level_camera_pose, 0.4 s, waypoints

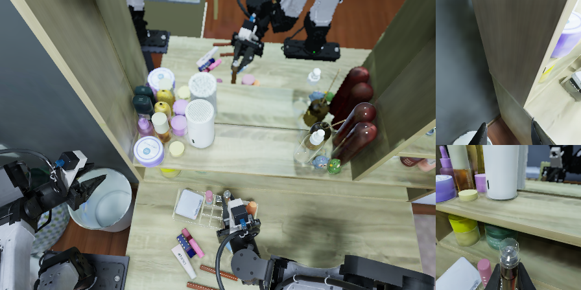R 34 757 180, -29 14 95, 96 0 29, 15. L -296 748 246, 62 48 63, 72 -1 -70, 41. Camera 896, 1 92 40, 100 -1 0
R508689295471514595596500529015 L426687312562548563572499430041

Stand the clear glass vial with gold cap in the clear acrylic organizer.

R511690296476513596597499525000 L426687312562548563572499430040
